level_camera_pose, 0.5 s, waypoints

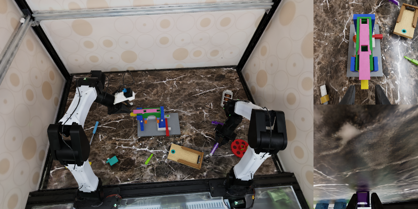R 316 907 344, -26 89 -37, 80 -2 -60, 17. L -134 737 452, 71 70 3, 5 -1 -100, 28. Camera 927, 0 84 54, 100 0 0
R579727336474589463580498440017 L466684363571570503505499400028

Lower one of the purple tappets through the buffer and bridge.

R579721336473589464580500440000
